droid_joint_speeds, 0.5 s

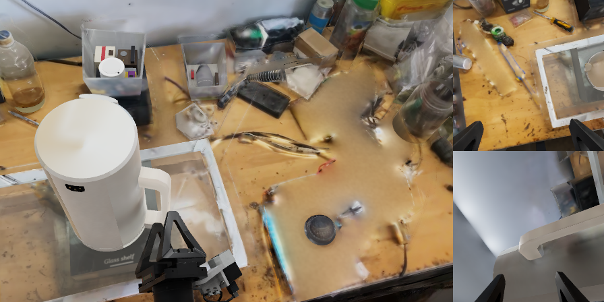R joints 69 95 36 73 63 103, 269 -17 230, 99 9 9, 5 43 -90, 55. L joints 12 76 99 -83 6 12, 276 356 310, 49 2 -87, -1 -100 -3, 92. Camera 8 -26 893, 51 -12 -85, -7 -99 10

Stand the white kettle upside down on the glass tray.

[0.00, -0.01, 0.00, -0.03, 0.00, 0.02, 0.40, 0.00, 0.00, 0.00, 0.00, 0.00, 0.00, 0.00]
